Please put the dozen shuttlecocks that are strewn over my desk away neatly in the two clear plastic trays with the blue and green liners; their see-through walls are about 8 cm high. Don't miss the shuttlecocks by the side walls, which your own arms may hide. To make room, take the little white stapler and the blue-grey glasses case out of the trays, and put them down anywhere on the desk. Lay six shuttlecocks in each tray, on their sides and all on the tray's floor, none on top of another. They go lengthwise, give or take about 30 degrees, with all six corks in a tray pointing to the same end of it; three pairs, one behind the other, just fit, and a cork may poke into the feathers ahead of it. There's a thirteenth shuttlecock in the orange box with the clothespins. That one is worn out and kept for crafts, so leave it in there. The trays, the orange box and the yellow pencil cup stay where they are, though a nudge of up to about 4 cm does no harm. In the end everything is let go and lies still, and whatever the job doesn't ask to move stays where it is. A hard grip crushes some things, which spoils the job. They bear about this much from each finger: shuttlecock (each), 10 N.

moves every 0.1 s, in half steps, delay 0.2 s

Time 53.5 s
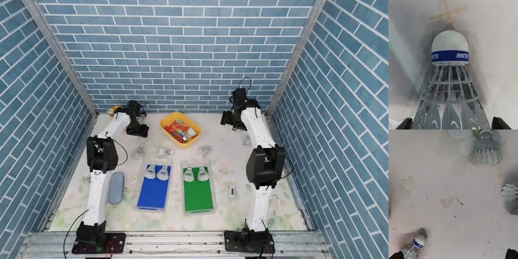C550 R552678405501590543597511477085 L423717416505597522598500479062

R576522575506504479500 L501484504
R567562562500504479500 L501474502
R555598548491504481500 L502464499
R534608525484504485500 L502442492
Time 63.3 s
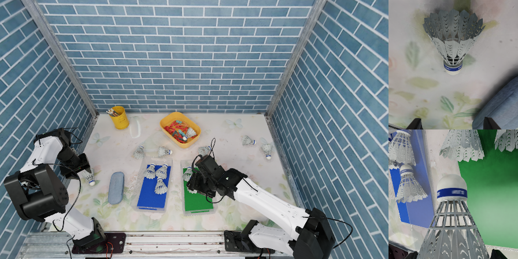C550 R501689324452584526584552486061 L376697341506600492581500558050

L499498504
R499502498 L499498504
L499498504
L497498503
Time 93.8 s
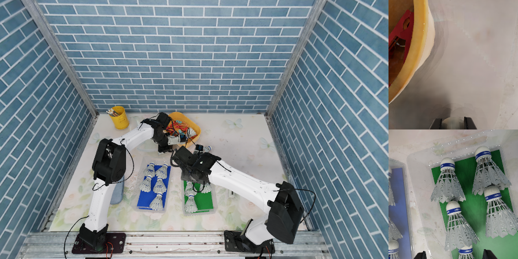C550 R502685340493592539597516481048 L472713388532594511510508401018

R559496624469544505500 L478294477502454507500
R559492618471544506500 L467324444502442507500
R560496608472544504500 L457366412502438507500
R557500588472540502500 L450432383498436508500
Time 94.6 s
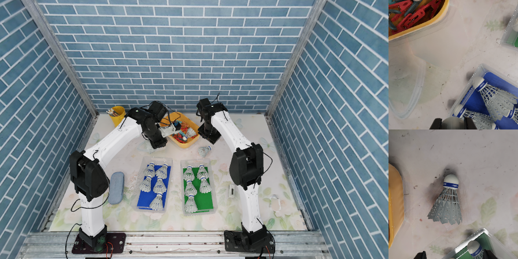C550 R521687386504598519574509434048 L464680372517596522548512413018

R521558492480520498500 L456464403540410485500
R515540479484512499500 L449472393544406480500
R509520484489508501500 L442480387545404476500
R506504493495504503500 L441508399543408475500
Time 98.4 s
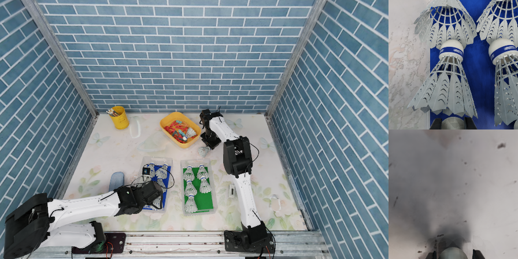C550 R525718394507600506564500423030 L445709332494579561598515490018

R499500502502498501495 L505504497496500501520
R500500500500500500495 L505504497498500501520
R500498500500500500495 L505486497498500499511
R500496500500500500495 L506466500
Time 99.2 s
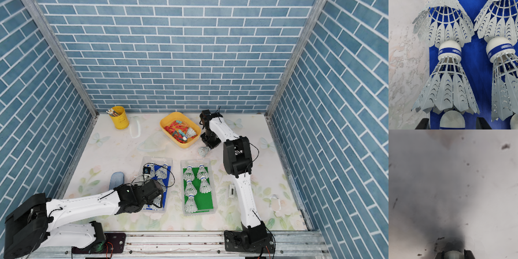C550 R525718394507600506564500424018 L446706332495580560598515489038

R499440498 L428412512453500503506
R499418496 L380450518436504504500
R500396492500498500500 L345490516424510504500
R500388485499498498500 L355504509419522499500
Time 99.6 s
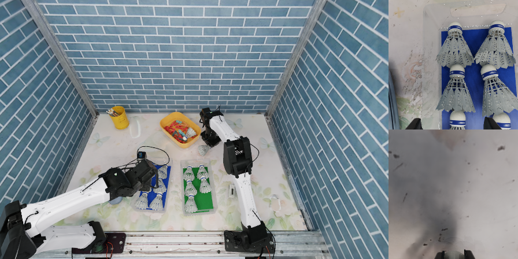C550 R524713395507599508564502424018 L442688338496585552599508494050

R502368467505484497500 L384514509426530490500
R501350454512470495500 L400518512435532487500
R497388411499458489500 L432518503454530486500
R489402390494452486500 L456516499468526488500
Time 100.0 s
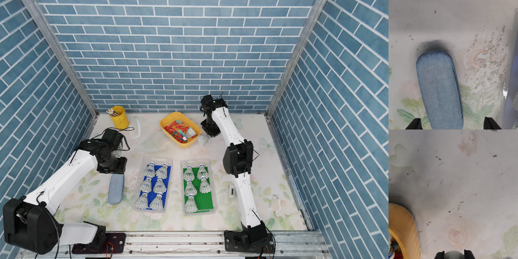C550 R524694397504599515567509426018 L413689345493598517600508497050

R480432379494452486500 L486504492482522490500
R476458386496454486500 L502494492490516493500
R478480385504452487500 L508488494495510494500
R476484386512446489500 L507488496497504497500
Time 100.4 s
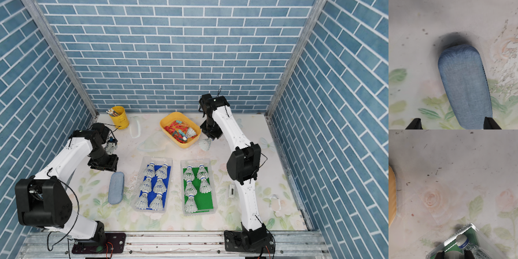C550 R523682384506599512579503439018 L404694346497600501599503489050

R469482374519440491500 L507490496
R461478371523434494500 L507490496
R460484369523436494500 L505492497
R462494370521438492500 L506496495
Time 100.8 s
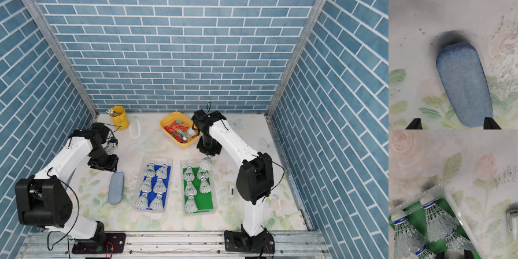C550 R520683357510599509594493467018 L405693346498600500599502485050

R469518382519446491500 L503498497
R473538394517452491500
R484548441514468494500
R489550482513480498500
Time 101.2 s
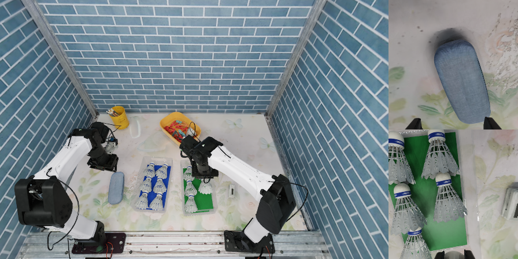C550 R514685332510598518599490501018 L405692346499600499599501485050

R490528512514492502500
R491508516513496504500
R492496514513498506500
R497494510510498503500
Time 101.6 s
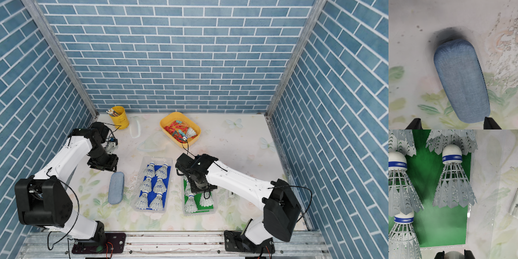C550 R513693326511597520598487513018 L405692345499600499599501485050

R500494506508500502500
R501494504508500502500
R503494505506500502500
R503494503
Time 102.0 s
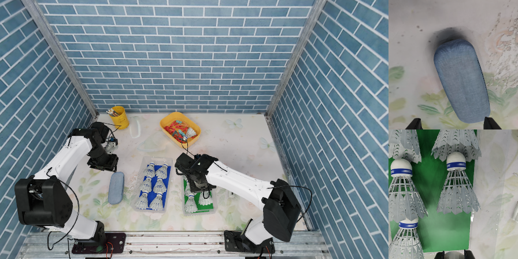C550 R512693327509597523598488513018 L405692345499600499599501485050

R501496502
hold
hold
hold
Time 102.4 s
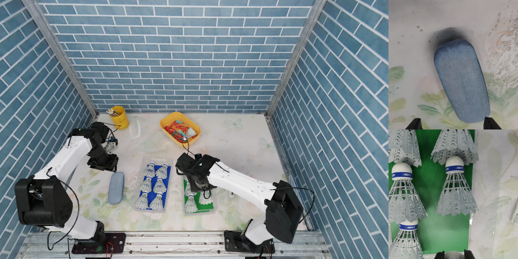C550 R513692327509596525599488512018 L405692345499600499599501485050

R501518498
R501534498502498501500
R502562499502496501500
R501578502504494501500
R498578508503496503500
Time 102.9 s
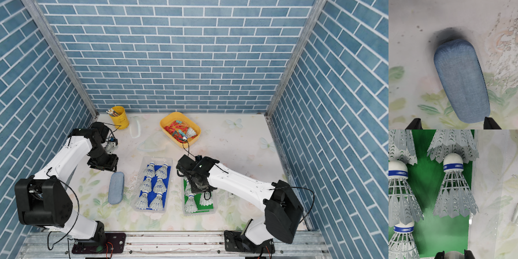C550 R513694327509597524598487512018 L405692345499600499599501485050

R494572513505498506500
R489556517505498506500
R489548516
R490530514
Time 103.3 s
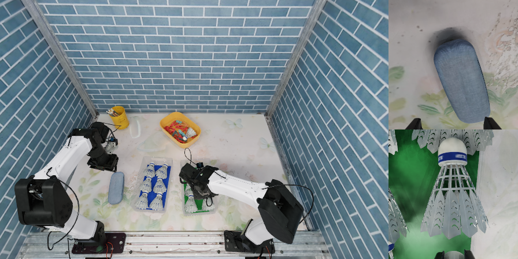C550 R516708325510596525598486515018 L405692346499600499599501485050

R493518510
R496512507
R499512504
R502512501
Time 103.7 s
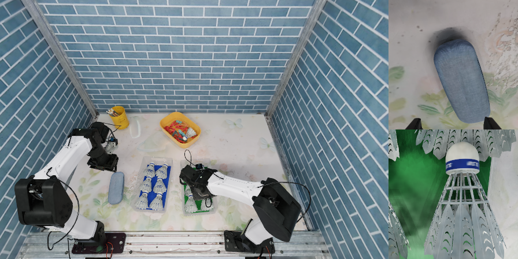C550 R514711327507596527598488516018 L405692346499600499599501485050

R504512501
R504510499
R502506499
R501502498500500500520
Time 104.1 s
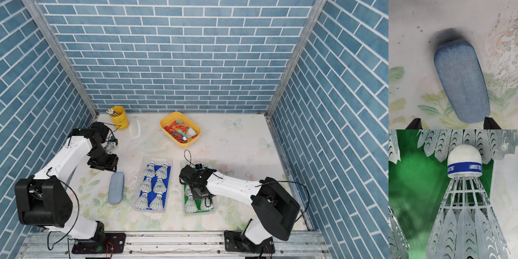C550 R514712327508596527598488515018 L405692346499600499599501485050

R499502498500500500520
R499488498500500500511
R496474499
R498444499
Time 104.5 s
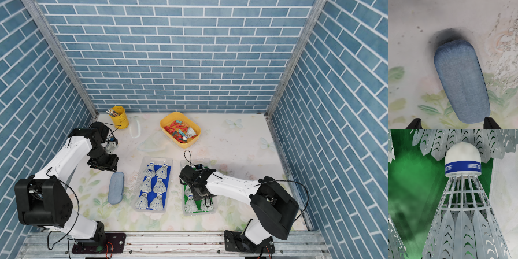C550 R515713327508596526598487515037 L405692346499600499599501485050

R496416501
R496382501503500505513
R501362496503500505513
R509346490502500507506
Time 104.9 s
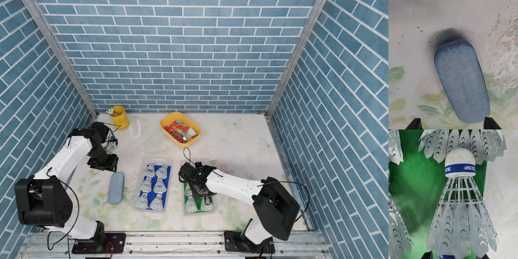C550 R514706328508596526598487515040 L405692346499600499599501485050

R515338484502500507500
R521334479502498509500
R523334478502498509500
R521336477501498511500
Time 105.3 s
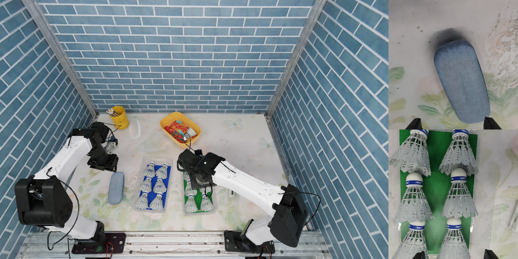C550 R511683330502595531599493515050 L405692346499600499599501485050

R516338474501496511500
R468384476500496513500
R419434478497496510500
R387488481494498507500
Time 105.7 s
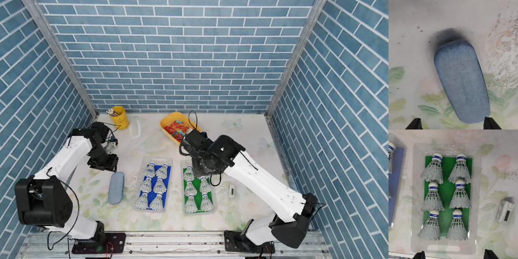C550 R511655330492592538599502515050 L405692346499600499599501485050

R374508487496502507500
R406510495500506508500
R429502500505508512500
R462492501505508512500
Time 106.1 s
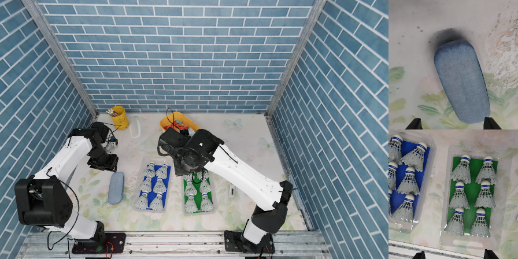C550 R494653328490593535598503520050 L405692346499600499599501485050

R478484504505508512500
R485480502505506510500
R487482500504504507500
R489486501504502507500
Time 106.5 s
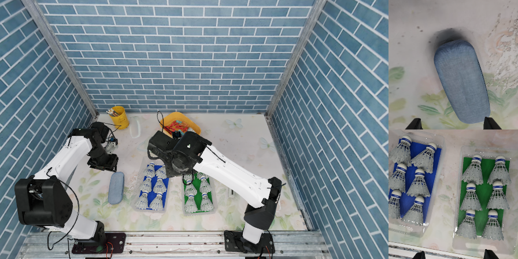C550 R488655328489593535598504518050 L405692346499600499599501485050

R490488499503502505500
R492490498
R494492498
hold
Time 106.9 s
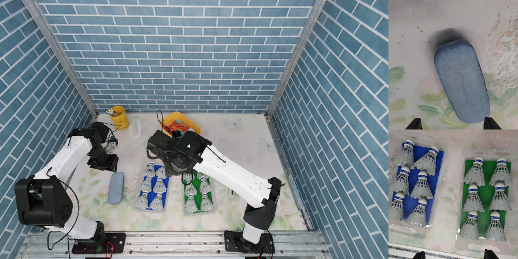C550 R487653328488592536598506517050 L405692346499600499599501485050

hold
hold
hold
hold
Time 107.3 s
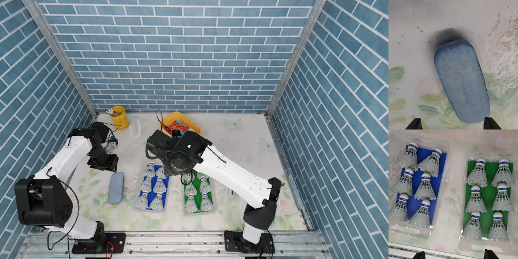C550 R487652328487592537598508517050 L405692346499600499599501485050

hold
hold
hold
hold
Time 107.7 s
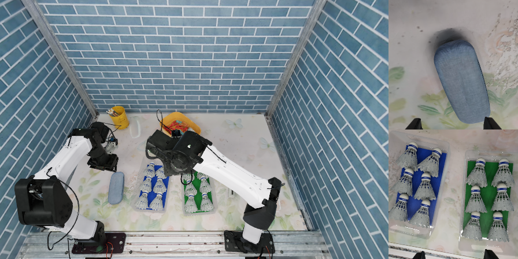C550 R487652328487592537598508517050 L405692346499600499599501485050

hold
hold
hold
hold
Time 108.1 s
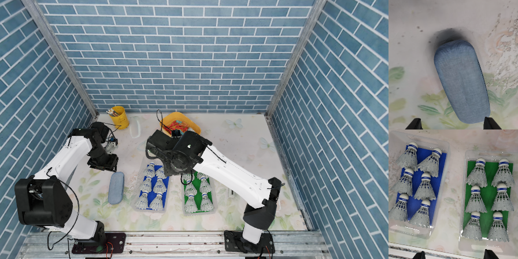C550 R487652328487592537598508517050 L405692346499600499599501485050

done
